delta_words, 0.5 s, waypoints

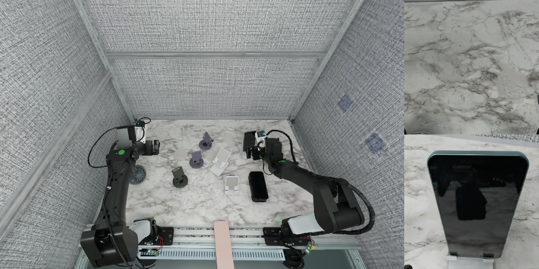R 283 753 535, -19 53 83, 97 -1 22, 98. L -261 629 465, 5 68 73, 100 -1 -6, 98. Camera 876, -1 77 64, 100 1 0

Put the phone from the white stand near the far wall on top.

R left 10 up 9 away 42 tipaway 5 cw 2 tipleft 1 open 1 L tipaway 0 open 1
